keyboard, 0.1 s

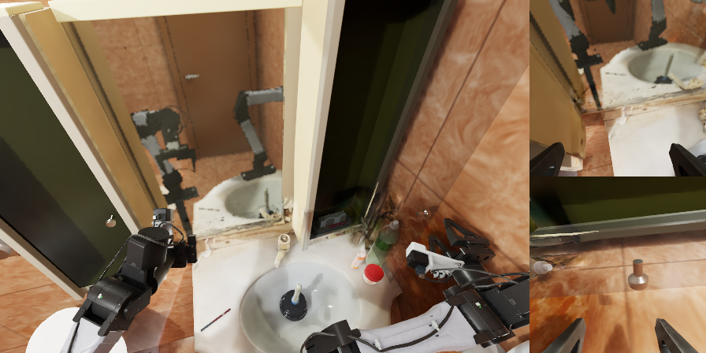R 407 494 305, -1 8 100, 7 -99 8, 61. L -246 578 342, -3 54 84, 100 1 3, 92. Camera 895, -1 71 71, 100 1 0

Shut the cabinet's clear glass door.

R> x1
